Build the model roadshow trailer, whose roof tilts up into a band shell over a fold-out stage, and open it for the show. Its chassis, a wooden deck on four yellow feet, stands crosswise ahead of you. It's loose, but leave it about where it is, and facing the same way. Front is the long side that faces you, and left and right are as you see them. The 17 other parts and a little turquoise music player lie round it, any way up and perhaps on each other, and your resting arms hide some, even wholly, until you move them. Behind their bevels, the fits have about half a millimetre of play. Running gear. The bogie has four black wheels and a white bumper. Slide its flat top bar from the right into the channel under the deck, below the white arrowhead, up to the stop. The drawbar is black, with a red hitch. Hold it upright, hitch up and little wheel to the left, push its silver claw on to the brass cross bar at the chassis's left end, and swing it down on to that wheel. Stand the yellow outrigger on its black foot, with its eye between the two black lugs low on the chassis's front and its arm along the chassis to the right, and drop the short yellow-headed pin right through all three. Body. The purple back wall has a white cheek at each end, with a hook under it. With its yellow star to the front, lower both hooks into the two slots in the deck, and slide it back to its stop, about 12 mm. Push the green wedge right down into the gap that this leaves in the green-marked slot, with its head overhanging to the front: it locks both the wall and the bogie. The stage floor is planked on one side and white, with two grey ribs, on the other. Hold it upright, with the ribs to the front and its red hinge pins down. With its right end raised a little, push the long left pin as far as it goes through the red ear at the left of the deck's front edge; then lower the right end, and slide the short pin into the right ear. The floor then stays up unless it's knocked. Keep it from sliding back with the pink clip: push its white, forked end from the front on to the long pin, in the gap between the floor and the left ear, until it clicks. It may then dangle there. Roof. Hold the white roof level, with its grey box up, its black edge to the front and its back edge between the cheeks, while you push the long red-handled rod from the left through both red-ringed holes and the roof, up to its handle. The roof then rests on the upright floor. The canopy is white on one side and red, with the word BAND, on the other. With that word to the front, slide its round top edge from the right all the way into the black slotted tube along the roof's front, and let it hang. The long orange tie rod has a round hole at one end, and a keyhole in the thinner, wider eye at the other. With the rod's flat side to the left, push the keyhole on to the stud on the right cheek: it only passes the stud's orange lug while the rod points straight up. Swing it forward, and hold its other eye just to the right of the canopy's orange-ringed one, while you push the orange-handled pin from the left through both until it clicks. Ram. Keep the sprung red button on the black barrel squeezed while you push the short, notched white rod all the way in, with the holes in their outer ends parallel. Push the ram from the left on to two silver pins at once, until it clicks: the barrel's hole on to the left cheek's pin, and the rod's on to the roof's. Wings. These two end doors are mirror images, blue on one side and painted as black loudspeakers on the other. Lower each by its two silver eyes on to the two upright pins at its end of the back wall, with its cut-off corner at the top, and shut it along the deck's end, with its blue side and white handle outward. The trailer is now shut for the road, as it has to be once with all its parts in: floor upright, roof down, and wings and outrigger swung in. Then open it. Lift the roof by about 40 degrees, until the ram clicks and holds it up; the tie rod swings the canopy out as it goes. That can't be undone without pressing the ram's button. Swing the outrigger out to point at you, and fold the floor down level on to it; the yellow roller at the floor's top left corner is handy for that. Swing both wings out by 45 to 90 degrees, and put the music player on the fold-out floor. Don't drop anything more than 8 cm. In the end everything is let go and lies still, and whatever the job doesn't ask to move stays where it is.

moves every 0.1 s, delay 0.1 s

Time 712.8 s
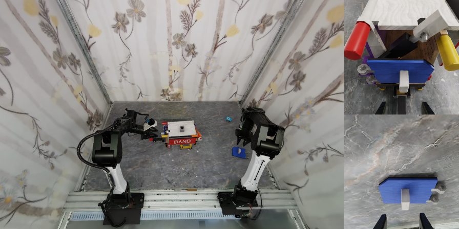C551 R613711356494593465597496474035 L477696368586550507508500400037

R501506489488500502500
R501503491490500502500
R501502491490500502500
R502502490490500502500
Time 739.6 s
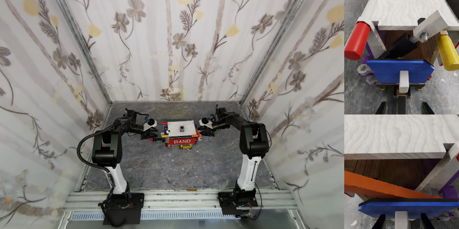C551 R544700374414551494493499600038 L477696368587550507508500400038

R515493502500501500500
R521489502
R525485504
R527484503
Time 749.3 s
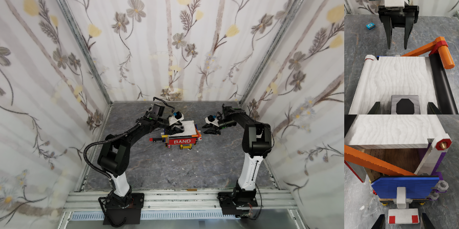C551 R552695374414551494493500600038 L516678367588548508508501400050

hold
hold
L500500500500501500495
L500500500500501500495
L500500500500501500490
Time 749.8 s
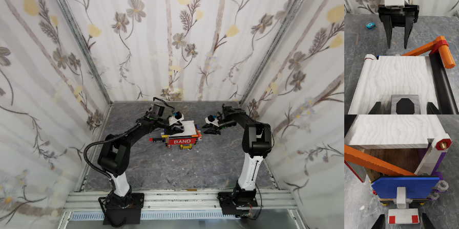C551 R552695374414551494493500600038 L516679367587548508508500400046

L500498500500501500490
L500497500500500499490
L500497500500500499492
L500497500500501499495
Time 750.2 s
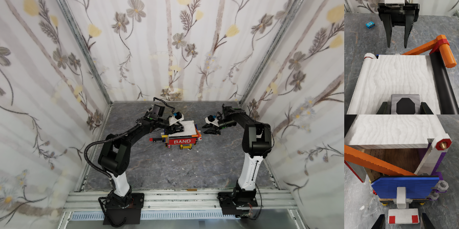C551 R552695374414551494493500600038 L516679367587548507508500400034

L500497500
L500497500
L500497500
L500497500
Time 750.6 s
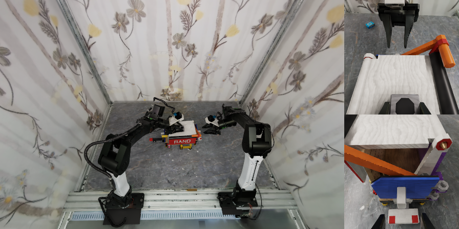C551 R552695374414551494493500600038 L516679367587548507508500400032

L500497500500500500495
L500497500500500500495
L500497500500500500490
L500497501500500500495
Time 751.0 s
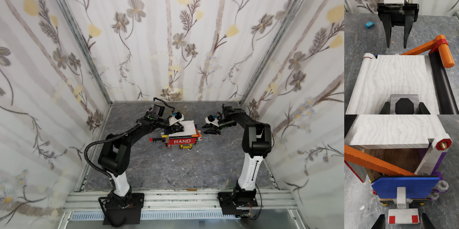C551 R552695374414551494493500600038 L516679367587548507508500400030

L500497501500500500495
L500497501500500500495
L500497501500500500505
L500497501
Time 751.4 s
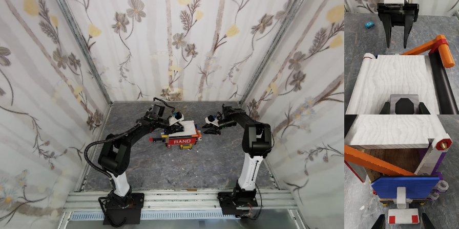C551 R552695374414551494493500600038 L516679367587548507508500400030

L500497500
L500497500
L500497500
L500497500
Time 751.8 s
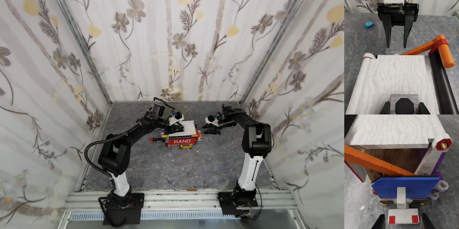C551 R552695374414551494493500600038 L516679367587548507508500400030

L500497500
L500497500
L500497500
L500497501
L500497501
L500497501
L500497501
L500497501
L500498501
L500498501
L500498500
L500498500
L500498500
L500498500
L500498501
L500498501
L500498500
L501498500
L500497501500500499500
L499496502498500499500
L499494503494500499500
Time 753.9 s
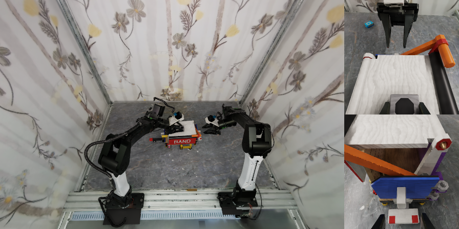C551 R552695374414551494493500600038 L516679367587549506508499400030

L500492503490500498500
L500491503486500497500
L500490503484500497500
L500491503485500497500
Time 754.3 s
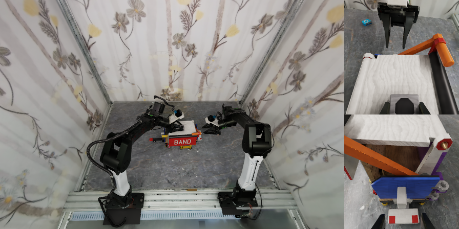C551 R552695374414551494493500600038 L516677368587549501508488401030

L500491504485500497500
L499491504484500497500
L499491504485500497500
L500491504485500497500
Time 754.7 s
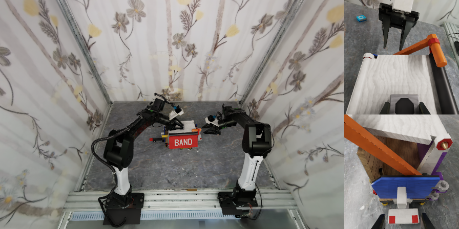C551 R552695374414551494493500600038 L516675369588547495508475404030

L499491505484500497500
L499492505485500497500
L499492505485500497500
L499492506484500497500
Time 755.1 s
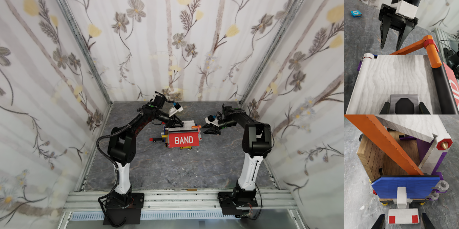C551 R552695374414551494493500600038 L516673370588545488507460408030

L499493506486499497500
L499493506485499497500
L499493507485499497500
L499493506486500497500
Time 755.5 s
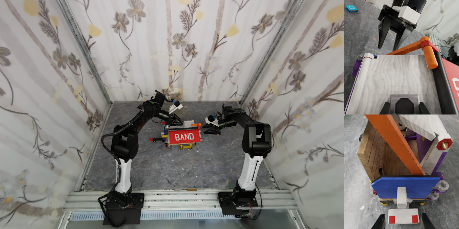C551 R552695374414551494493500600038 L516671372589541481507446416030

L499494506487500497500
L499495506488500498500
L499495505489500498500
L499496504491500498500
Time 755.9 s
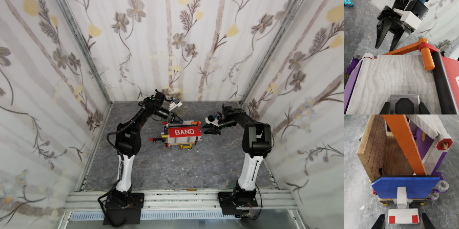C551 R552695374414551494493500600038 L516670374589538476507435424030

L499497503495500498500
L499498502497499498500
L500498501498499498500
L500498501498499498500
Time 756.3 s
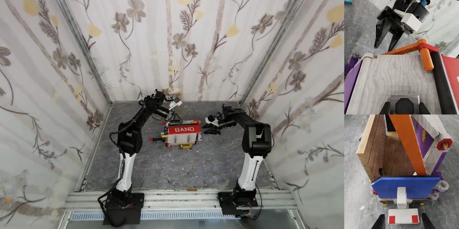C551 R552695374414551494493500600038 L516670374589537475507433426030

L499498501498499498500
L499498501498499498500
L500498501
L500498501
L499498501
L499498501
L500498501
L500499501
L499498501
L499498501
L500498501
L500498501
L500498501
L499498501
L499498501
L500498501
L500499501
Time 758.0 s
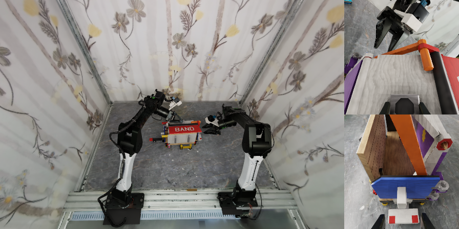C551 R552695374414551494493500600038 L516670374590537475507432427030

hold
L500499500501500498500
L501499499
L501500498504500499500
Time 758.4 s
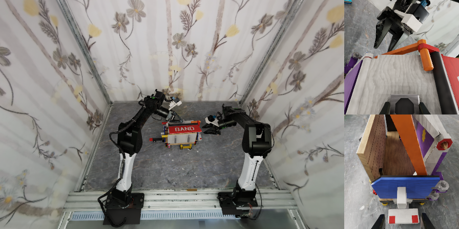C551 R552695374414551494493500600038 L516670374590536475507432427030

L501501496507500499500
L501501496509500500500
L500502496510500501500
L500502497509500501500
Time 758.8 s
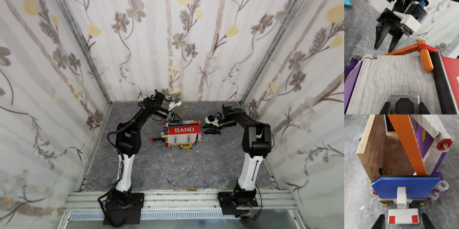C551 R552695374414551494493500600038 L516670374590536477506435424030

L500502497509500502500
L500501497507500501500
L500501498506500501500
L500500498505500501500
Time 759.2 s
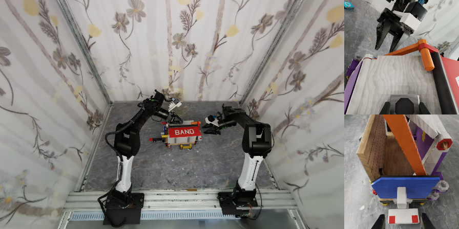C551 R552695374414551494493500600038 L516671373590537478506438422030

L500500499505500502500
L500500499504500502500
L500500499504500502500
L500500499504500502500
L500500498505500502500
L500501498506500502500
L500502497508500502500
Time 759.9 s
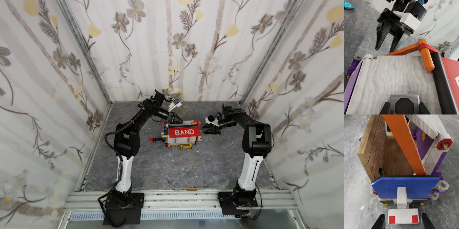C551 R552695374414551494493500600038 L516671373590537479506439421030

L500502497509500502500
L500502497509500502500
L500502498508500501500
L499502498507500501500
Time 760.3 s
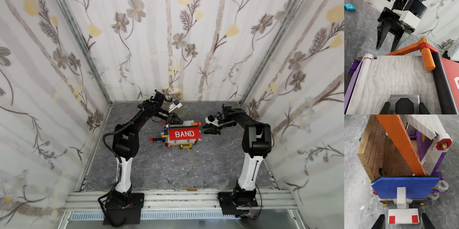C551 R552695374414551494493500600038 L516671372590539481507443418030

L499501499506500501500
L499501500506500501500
L499501500505501501500
L499501500505501501500
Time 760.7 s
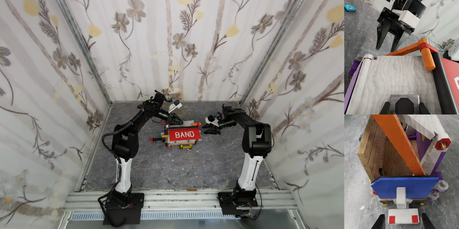C551 R552695374414551494493500600038 L516671372590539481507443418030

L499500502503500501500
L498499504500500501500
L498497506495500500500
L498496507490501500500
L499495507487501499500
L499495506486501498500
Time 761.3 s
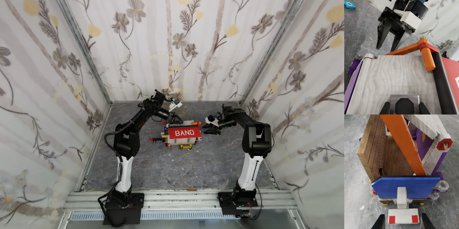C551 R552695374414551494493500600038 L516670373590539478508438422030

L499496505488500498500
L499496505490500498500
L499496504491500498500
L499496504491500498500
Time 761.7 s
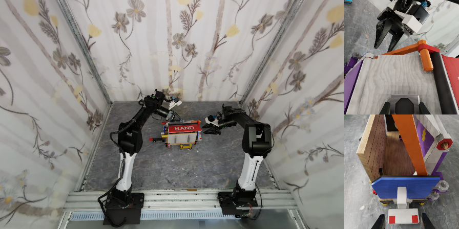C551 R552695374414551494493500600038 L516670375590536474507430429030

L500496504491500497500
L499496504491500497500
L500496502492499497500
L500496501493499497500
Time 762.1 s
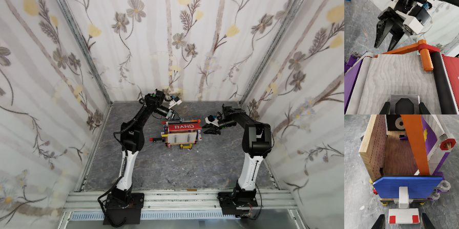C551 R552695374414551494493500600038 L516669376589535472507428431031

L500497500494499497500
L500497500494499497500
L500497500494499497500
L500497500494499497500
L500497500494499497500
L500497500494499497500
L501497499495499497500
L501497498496500497500
L502498497498500497500
L502498496501500497500
L502499495503500498500
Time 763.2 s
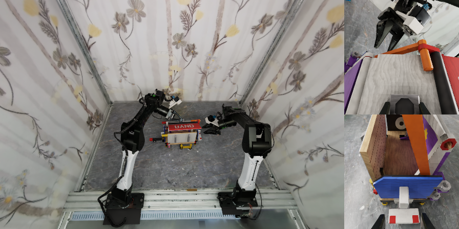C551 R552695374414551494493500600038 L516670376589535472507428431031

L501500496506499498500
L501500497507499499500
L501501497509499499500
L500501497509499500500
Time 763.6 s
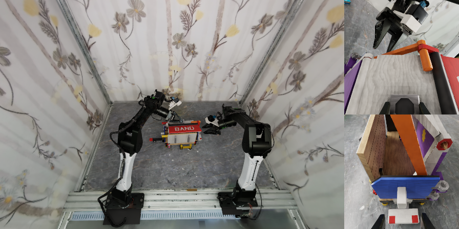C551 R552695374414551494493500600038 L516670374590535475506432427031

L500501497510500501500
L500501497509500501500
L500501497509500501500
L500501497509500501500
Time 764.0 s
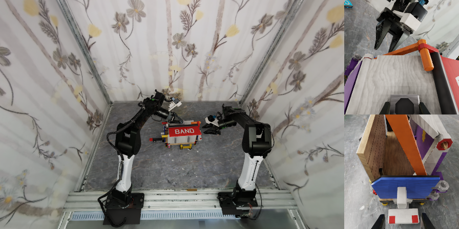C551 R552695374414551494493500600038 L516671373590537477506437422030

L500501498508500501500
L500501499506500501500
L500500499505500501500
L499500499504500501500
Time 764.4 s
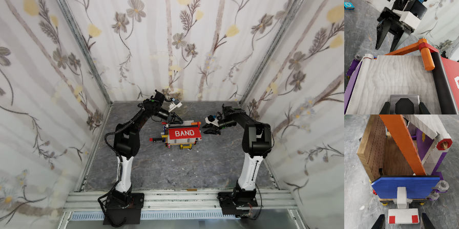C551 R552695374414551494493500600038 L516671373590538479506440420030

L499500499504500501500
L499500499505500501500
L499501499505500501500
L499501498507500501500
L499502498508500501500
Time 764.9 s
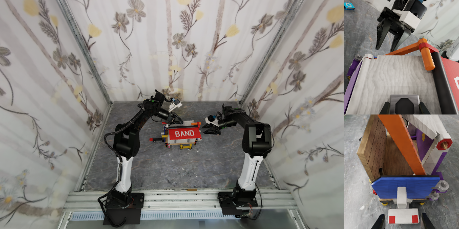C551 R552695374414551494493500600038 L516671373590539479507441419030

L500502497510500501500
L500502498510500501500
L500503498511500501500
L499504498512500502500
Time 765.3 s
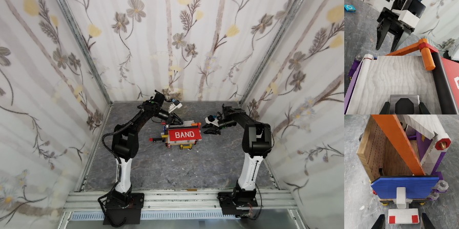C551 R552695374414551494493500600038 L516671372590539481507444417030

L500500500500500500500
L500500500500500500500
hold
hold
